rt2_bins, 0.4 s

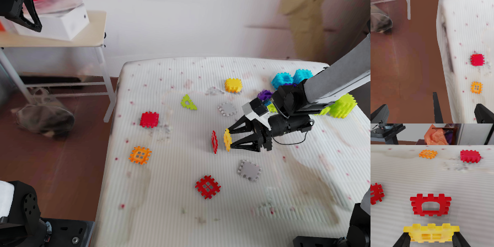R 274 -105 36, -16 92 -35, 99 17 0, 47. L 276 350 321, 47 -2 -88, -3 -100 1, 95. Camera -99 22 501, 67 1 -75, 5 -100 3

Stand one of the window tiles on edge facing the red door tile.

0 128 128 128 128 128 128 22 128 128 128 128 128 128 0
